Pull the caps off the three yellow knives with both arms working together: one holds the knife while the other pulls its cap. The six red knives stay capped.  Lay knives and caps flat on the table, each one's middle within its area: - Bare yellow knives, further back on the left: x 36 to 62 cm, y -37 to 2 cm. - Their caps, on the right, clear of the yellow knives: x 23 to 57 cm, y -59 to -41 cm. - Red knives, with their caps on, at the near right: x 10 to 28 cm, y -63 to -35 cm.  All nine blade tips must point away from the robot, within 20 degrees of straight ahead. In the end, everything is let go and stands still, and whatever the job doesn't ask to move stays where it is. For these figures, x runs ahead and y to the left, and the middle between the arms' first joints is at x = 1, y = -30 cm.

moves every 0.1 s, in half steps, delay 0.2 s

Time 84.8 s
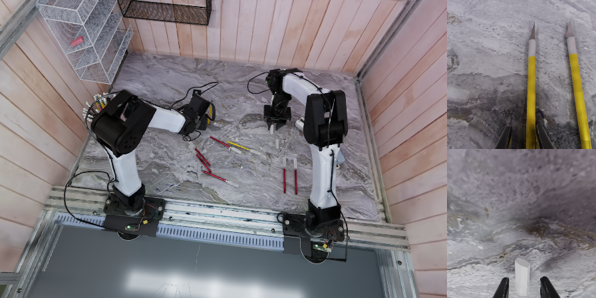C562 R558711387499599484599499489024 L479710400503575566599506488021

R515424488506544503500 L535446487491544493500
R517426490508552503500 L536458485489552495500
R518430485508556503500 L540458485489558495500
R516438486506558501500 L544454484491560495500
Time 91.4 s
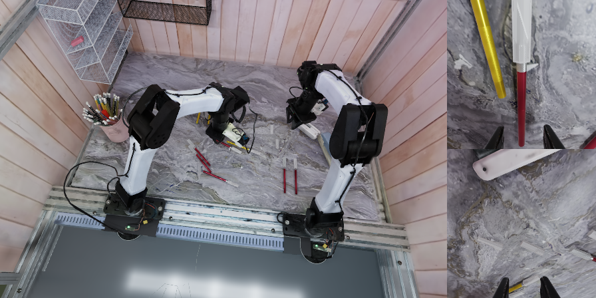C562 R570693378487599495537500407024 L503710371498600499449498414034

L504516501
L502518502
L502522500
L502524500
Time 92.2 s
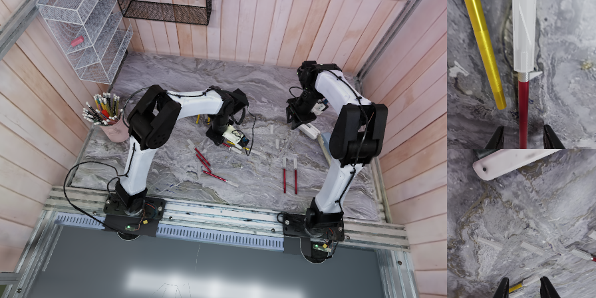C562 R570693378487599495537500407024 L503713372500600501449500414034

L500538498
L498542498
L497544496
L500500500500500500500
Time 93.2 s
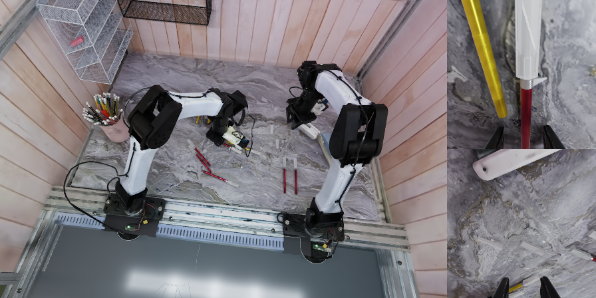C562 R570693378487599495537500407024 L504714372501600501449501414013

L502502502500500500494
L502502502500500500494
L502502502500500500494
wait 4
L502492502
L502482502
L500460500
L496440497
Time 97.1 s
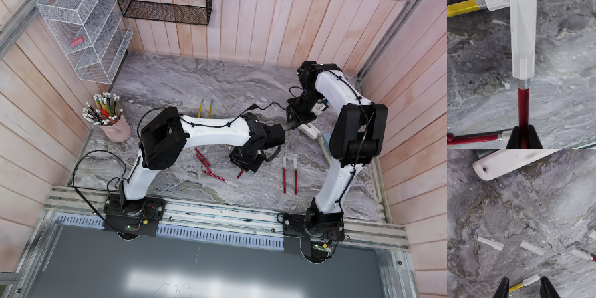C562 R570693378487599495537500407024 L527704336501600499586499449007

L513516474501438506494
L511522476501442506494
L500536488503454506494
L499544496503466506494
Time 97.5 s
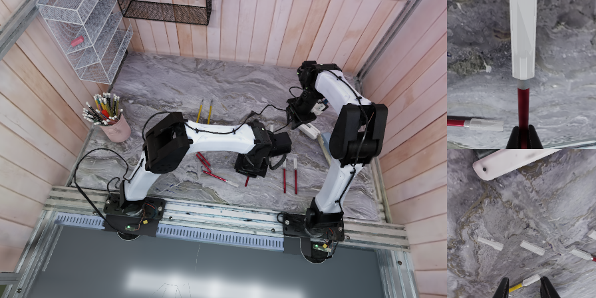C562 R570693378487599495537500407024 L530704331501600498596498474007

L496542503503478504494
L491546505503486506494
L488544504503490508494
L489540506503492508494
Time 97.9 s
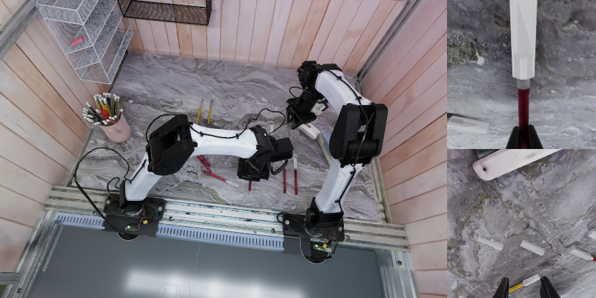C562 R570693378487599495537500407024 L531708329502600498599498485007

L489540506503494508494
L484538504503496508494
L484538504503496508494
L484538504503496508494
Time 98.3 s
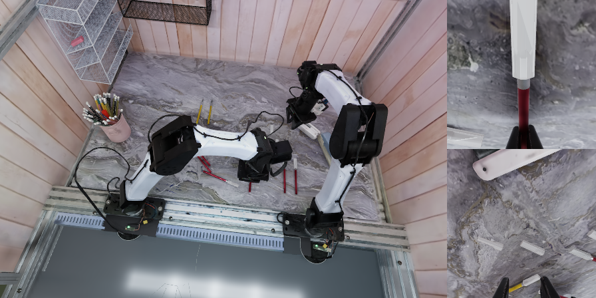C562 R570693378487599495537500407024 L532712329502600498599498486007

L486534504505496507494
L484528504503496508494
L484522504503496508494
L482520504503496508494
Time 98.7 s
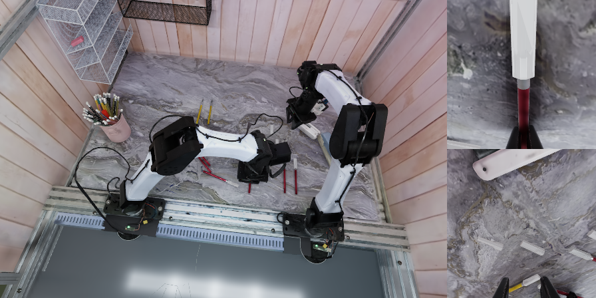C562 R570693378487599495537500407024 L532714329502600498599498486007

L482520504503496508494
L482520504503496508494
L482518504503496508494
L482518504503496508494
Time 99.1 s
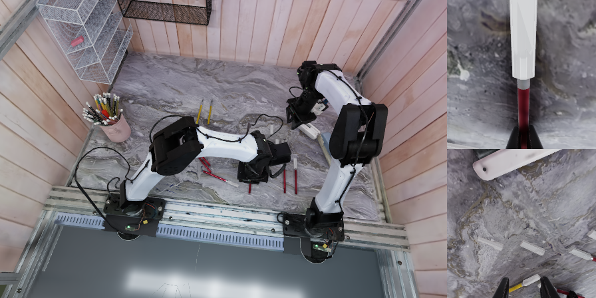C562 R570693378487599495537500407024 L532714329503600498599497486007

L480518505503496508494
L480518505503496510494
L480518505503496510494
L480518505503496510494
L480518505503496510494
L480518505503496510494
L480518505503496510494
L480518505503496508494
L480516505503496508494
L480516503503496508494
L480516503501496508494
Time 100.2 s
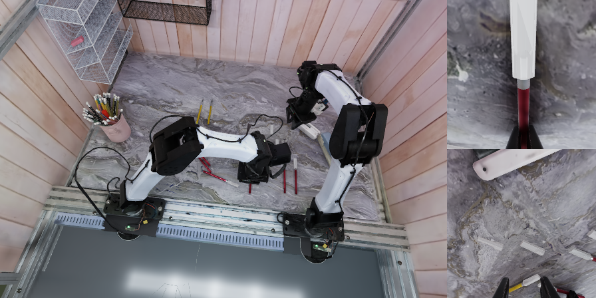C562 R570693378487599495537500407024 L532714329503600499599497487007

L480508503501498508494
L480502503501498508494
L480500503501498508514
L480500503501498508508
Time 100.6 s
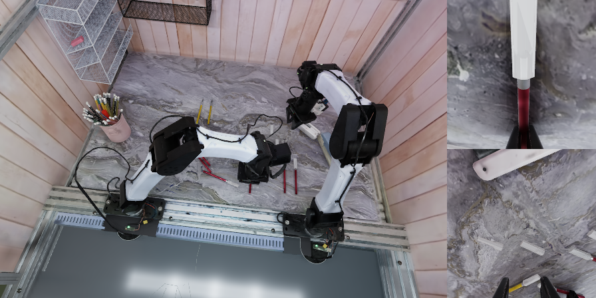C562 R570693378487599495537500407024 L532714329503600499599497487007

L480496503501498508512
L482494504503500508500
L486482504503500506500
L491472505
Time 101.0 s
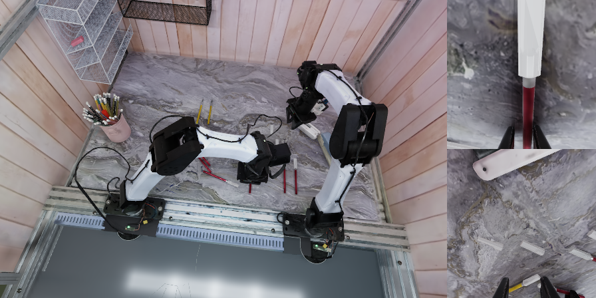C562 R570693378487599495537500407024 L531714329501600498599499488020

L495446507
L501422508
L497418508504512497500
L489426510504522497500
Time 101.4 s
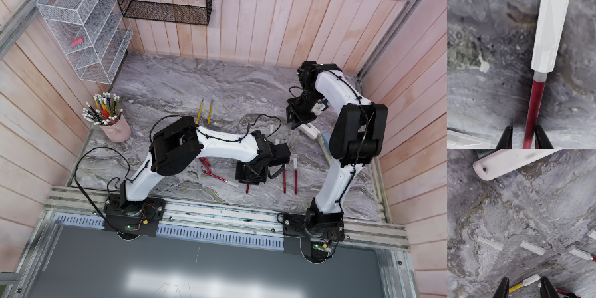C562 R570693378487599495537500407024 L530712329498600498599502488020

L477442509504538497500
L475450511503550496500
L475458511505558493500
L471468512503560494500
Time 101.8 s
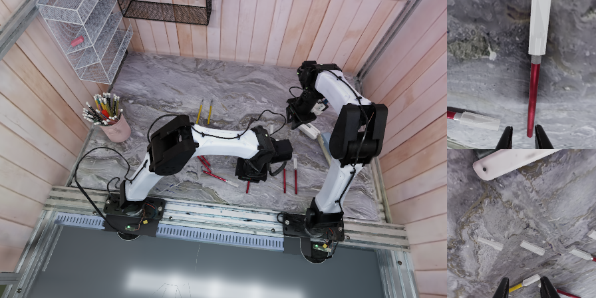C562 R570693378487599495537500407024 L528706329496600498597503475020

L472472516503562494500
L476472519505562491500
L481470521505562489500
L483470520504564487500
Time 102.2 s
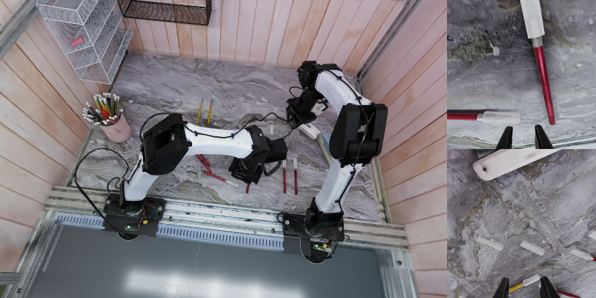C562 R570693378487599495537500407024 L522706328494600497586504449020

L485470522504564487515
L485472522505564489515
L485474520505564489508
L484474518505564489500
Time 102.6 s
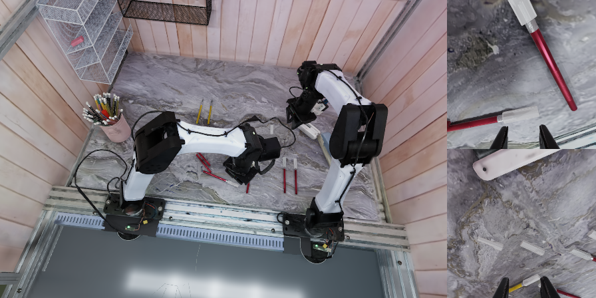C562 R570693378487599495537500407024 L518706329494600497568502427034

L482474519504562487500
L485474520504562487500
L485474520504562487500
L487474520504564487500
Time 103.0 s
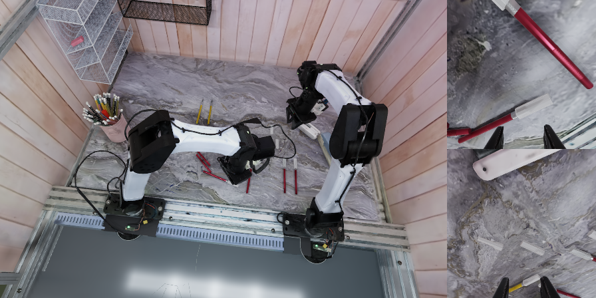C562 R570693378487599495537500407024 L513706330494600497544500410035

L485476520505564489500
L485476520505564489500
L485476520504564487500
L484476518504564487500
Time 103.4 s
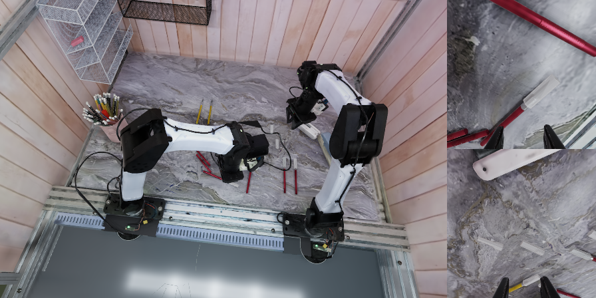C562 R570693378487599495537500407024 L509705331494600497517498401035

L484476518504564487500
L486476518504564487500
L486478516503562490500
L484480516503562490500
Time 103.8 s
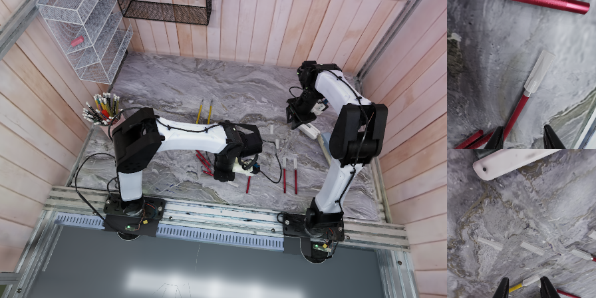C562 R570693378487599495537500407024 L505705331494600498488497401035

L490490515503550490500
L494496515503540490500
L502498514505528489500
L508496513504522487500
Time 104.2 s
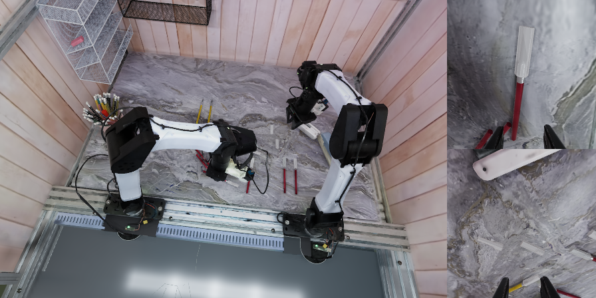C562 R570693378487599495537500407024 L501706332494600498465495407035

L510496513504514487500
L512498513504508487500
L512498513505506489500
L510494511503504490500
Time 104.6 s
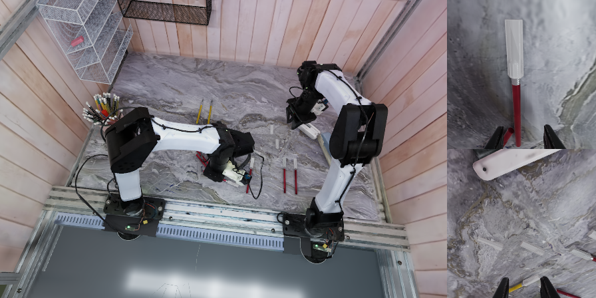C562 R570693378487599495537500407024 L501709332494600499457496410035

L510492511503504490500
L508490511503502492500
L507488509503502492500
L509486509503502492500
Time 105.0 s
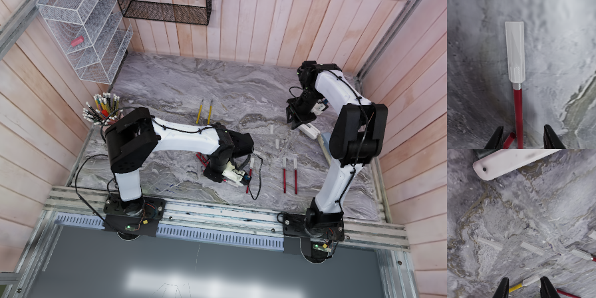C562 R570693378487599495537500407024 L501709333495600499457497410035

L507486509503502492500
L507486509503502492500
L507486509503502492500
L507486509503502492500
L507486509503502492500
L507486509501502494500
L507486507501502494500
L507488505501502494500
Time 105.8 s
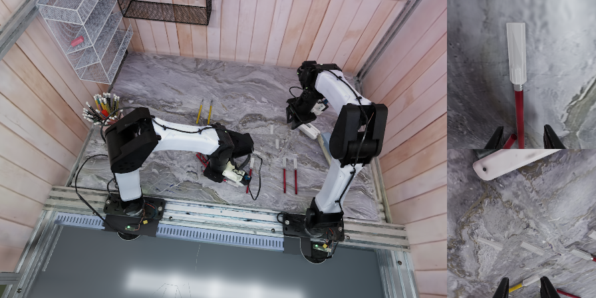C562 R570693378487599495537500407024 L501709333496600499456498410035

L507488505501502494500
L507488505
L506488503
L504490503
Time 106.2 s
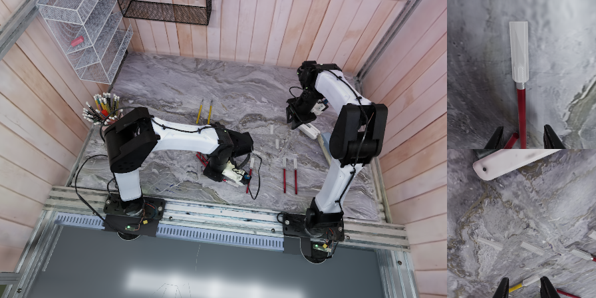C562 R570693378487599495537500407024 L501709333497600500456498410035

L504490503
L504490503
L504490501
L504490501
L504492501
L502494502
L502496502
L502496502
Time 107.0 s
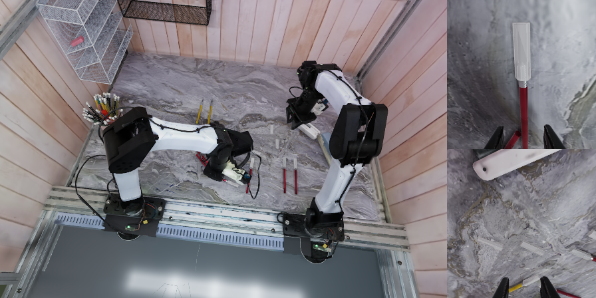C562 R570693378487599495537500407024 L502709334498600500456499410035

L502494502
L506498499500498498500
L511502494
L511504494
L515508492500496498500
L517512492500494498500
L517514492500492500500
L513518490
L509522493
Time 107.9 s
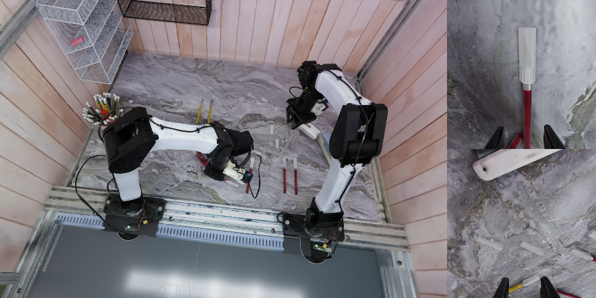C562 R570693378487599495537500407024 L503709334500600501457501410035

L507524495
L505528495
L503530494
L503530494
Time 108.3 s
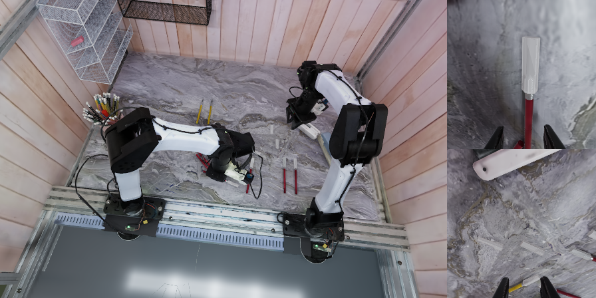C562 R570693378487599495537500407024 L504711334500600501458501409035

L503530494
L503530494
L503530494
L503528494
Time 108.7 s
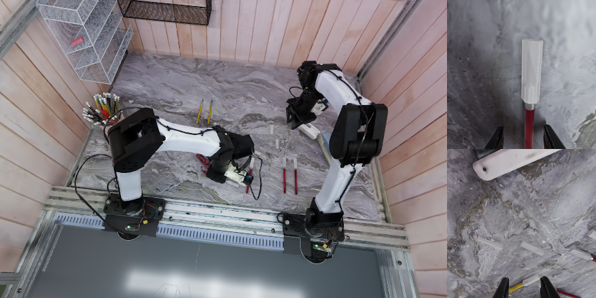C562 R570693378487599495537500407024 L504714334500600501458501409035

L503528494
L500500500500500500500
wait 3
L504500497500500498465
L504500499500500498465
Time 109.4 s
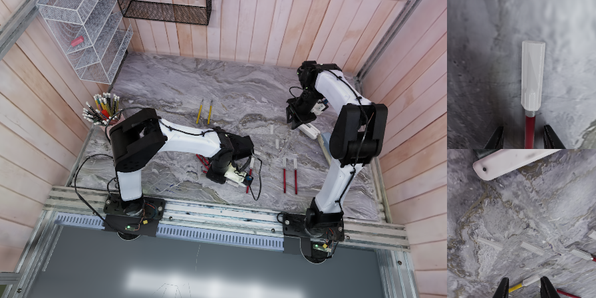C562 R570693378487599495537500407024 L504714334500600501458501409035

L502502500500500500487
L502502500500500500494
L502502500500500500494
L502502500500500500494
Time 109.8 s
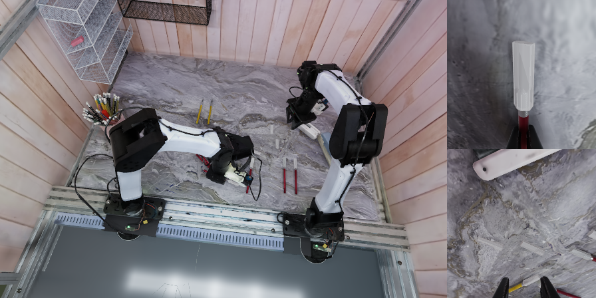C562 R570693378487599495537500407024 L504714333500600500458500409007

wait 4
L502492500
L502482500
L502458500
L504434501
L510424501502492498494
L512424498502484498494
L515448494500470500494
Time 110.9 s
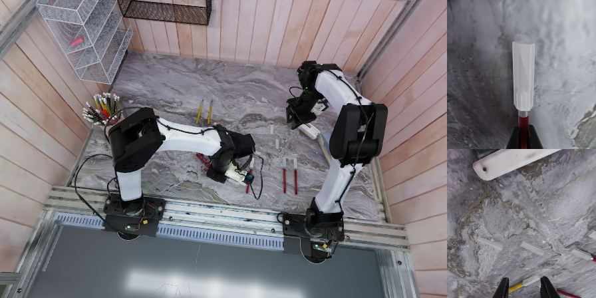C562 R570693378487599495537500407024 L505709334501600501459501409007

L521468491498458502494
L529482490499450504494
L533494490499444504494
L533502490497440506494
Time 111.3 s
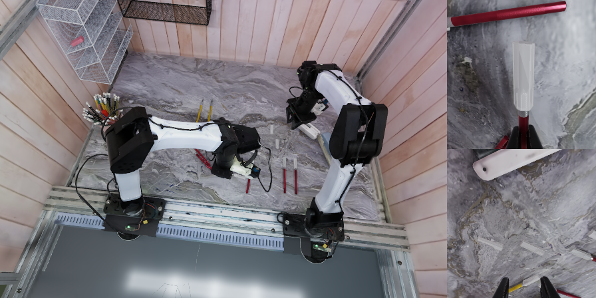C562 R570693378487599495537500407024 L510702334503600502473502404007

L531502490497440504494
L535500491499438504494
L537500491499438504494
L537500491499438504494
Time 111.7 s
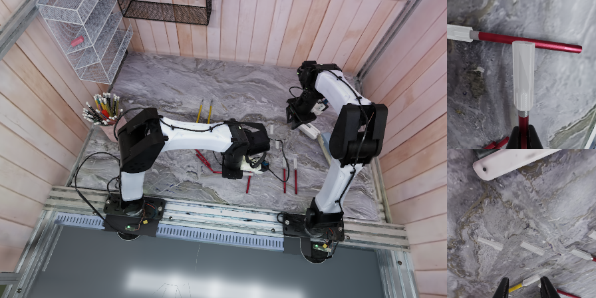C562 R570693378487599495537500407024 L516703333501600501500501400007

L535502491499438504494
L533502492499438504494
L533502492499438504494
L533502492499438504494
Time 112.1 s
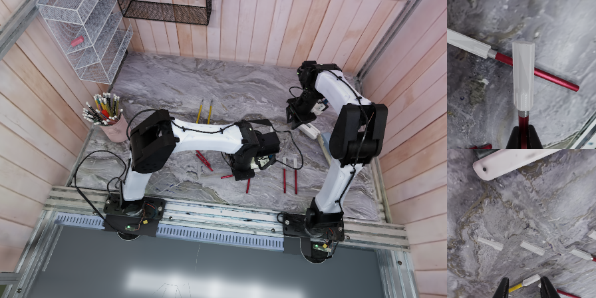C562 R570693378487599495537500407024 L523703332501600501527501404007

L533502490497438504494
L533502490497438504494
L533502490497438504494
L533504488497438504494
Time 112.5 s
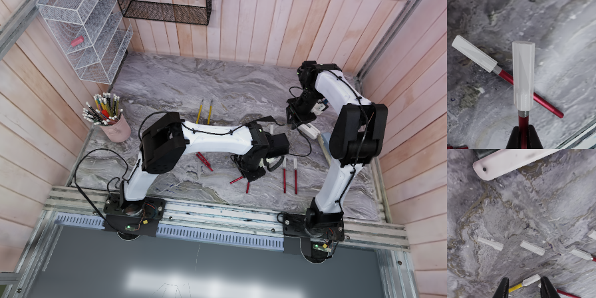C562 R570693378487599495537500407024 L529703332501600501553501415007

L533504488497438504494
L530504486497438504494
L530504486497438504494
L530504486497438506494
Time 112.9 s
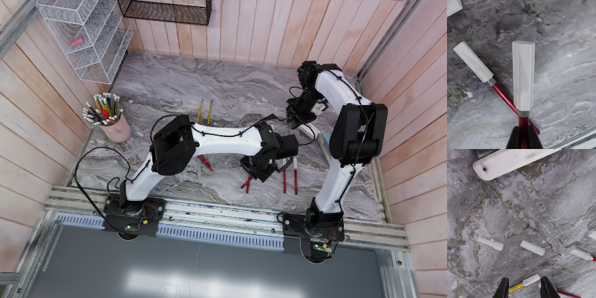C562 R570693378487599495537500407024 L536704331502600501575500434007

L530506486497438506494
L528508486495438507494
L524508485495438507494
L520512485495442507494
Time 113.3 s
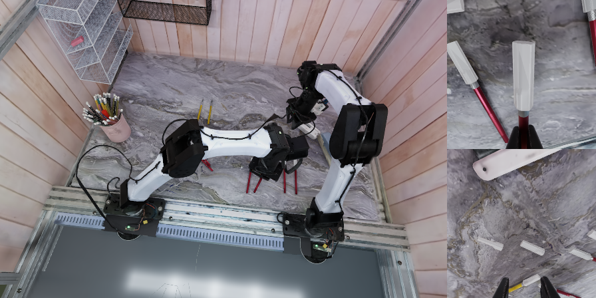C562 R570693378487599495537500407024 L543704330502600501590499457007

L518516485495446509494
L508532487495460509494
L501542490497472508494
L491540491497482508494
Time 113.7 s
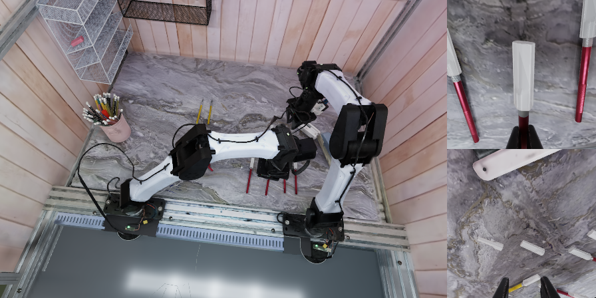C562 R570693378487599495537500407024 L548705330503600501598498481007

L493540491499490506494
L495542491499494506494
L495540493499496506494
L497538492499496504494
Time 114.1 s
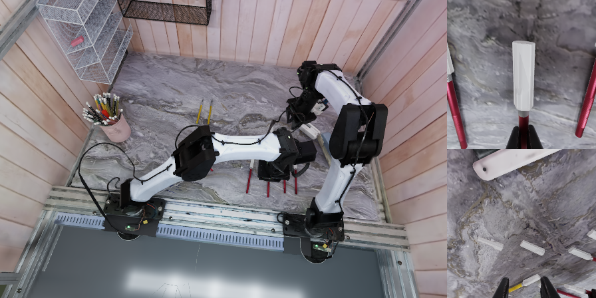C562 R570693378487599495537500407024 L548709329501600500599499487007

L495536495499498506494
L493536493499498506494
L493534493
L493532493499498506494
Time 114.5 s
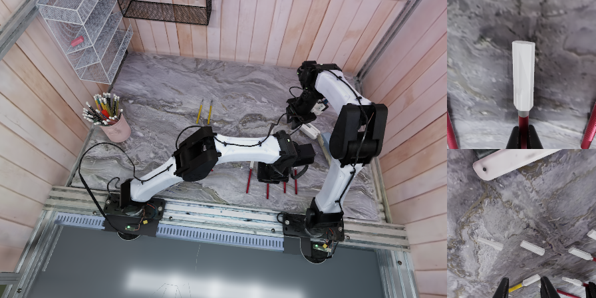C562 R570693378487599495537500407024 L548712329501600500599499487007

L493526493
L493520493
L491518493499498506494
L491518493499498506494
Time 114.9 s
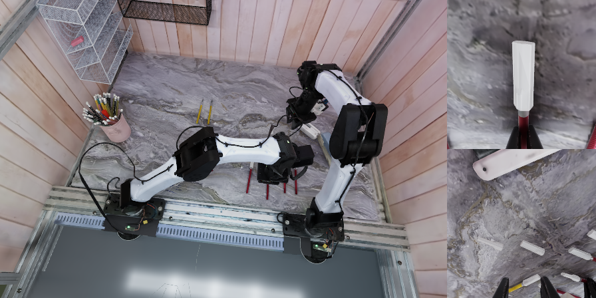C562 R570693378487599495537500407024 L548714329502600500599498487007

L491518493499498506494
L491518493499498506494
L491518493499498506494
L491518493499498506494
L491518493499498506494
L491518493499498506494
L491518493499498506494
L491516495499500506494
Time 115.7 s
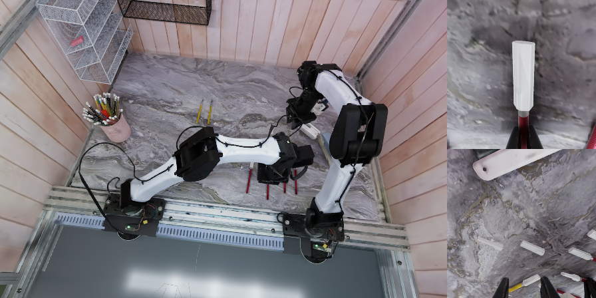C562 R570693378487599495537500407024 L548714329502600500599498488007

L491516495499500506494
L491508495499500506494
L491502495499500506494
L491500495499500506514
L491500495499502506508
L494496497501502506512
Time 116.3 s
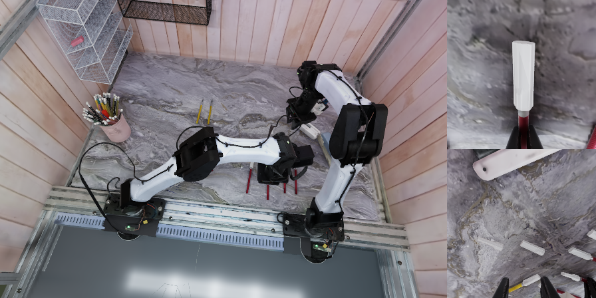C562 R570693378487599495537500407024 L548714329501600500599499489008

L492492499501500504505
L494480499
L494470501
L494444501
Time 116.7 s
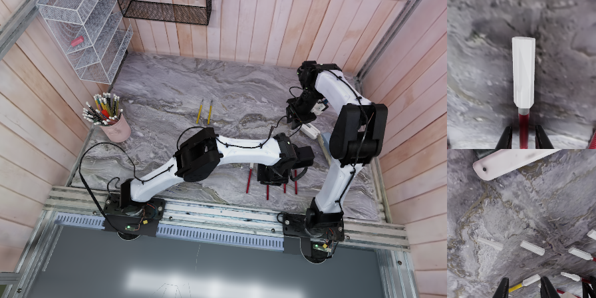C562 R570693378487599495537500407024 L548714328500600500599500489021

L498420502
L493418507504508501500
L483426512506516503500
L469452522513530504500
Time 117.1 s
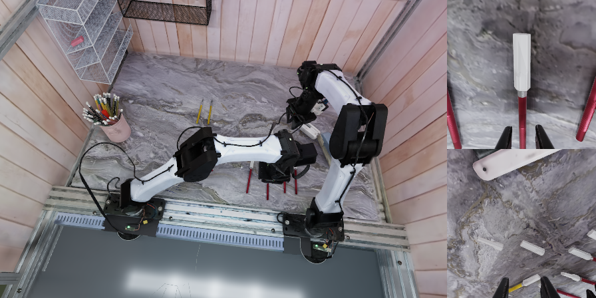C562 R570693378487599495537500407024 L549706329502600500599498489021

L464464533518542502500
L465464543524550495500
L479454551526556484500
L491448556527558478500
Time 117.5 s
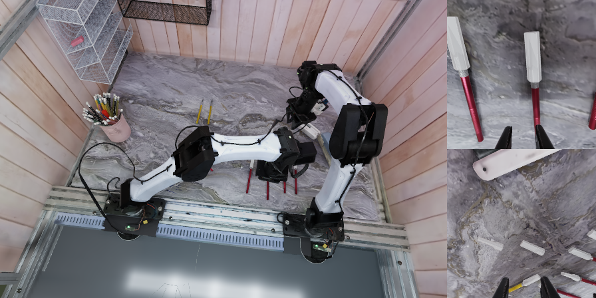C562 R570693378487599495537500407024 L542707329495600503596506473021

L498450563527558474500
L501456566527558474500
L501458566527558474500
L503458564527560472500
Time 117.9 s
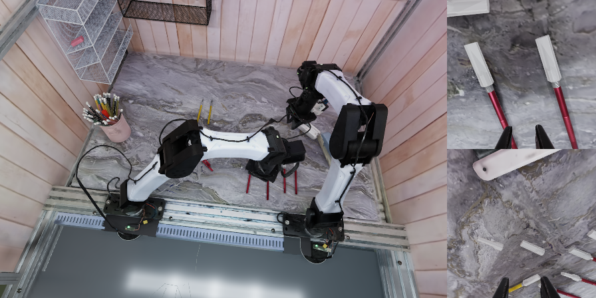C562 R570693378487599495537500407024 L537706334502599511586504449021

L504456562526560470500
L506454560524560469514
L510452561524560467514
L512452559522560465507
